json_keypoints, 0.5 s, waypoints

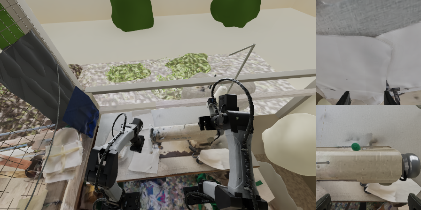R 274 -270 323, 48 0 -88, 0 -100 0, 93. L 274 113 65, -8 -14 -99, 96 -28 -4, 42. Camera -49 1 902, 63 -3 -78, -8 -100 -3
{"right": {"points": [216.5, -270.4, 428.4, 274.0, -213.4, 323.3, 274.5, -326.6, 323.2]}, "left": {"points": [284.3, 129.5, 183.3, 304.1, 104.3, 63.5, 244.2, 121.5, 66.2]}}

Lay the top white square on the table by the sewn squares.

{"right": {"points": [216.5, -270.3, 428.4, 273.9, -213.4, 323.3, 274.4, -326.6, 323.2]}, "left": {"points": [284.1, 132.0, 191.8, 307.0, 106.1, 72.6, 246.5, 124.2, 73.8]}}
